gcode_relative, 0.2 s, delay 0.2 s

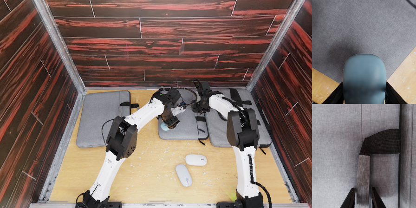R 529 -183 44, 39 12 -91, 0 -99 -13, 27. L 409 -19 86, 15 -22 -96, -83 -56 0, 56. Camera -124 50 905, 63 1 -78, 1 -100 -1

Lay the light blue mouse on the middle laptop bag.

T1 G91 G1 X0.0 Y2.7 Z8.5 A0.0 B0.0 C0.0 S45.2
T2 G91 G1 X-2.7 Y2.5 Z-16.2 A0.3 B0.6 C0.1 S50.6
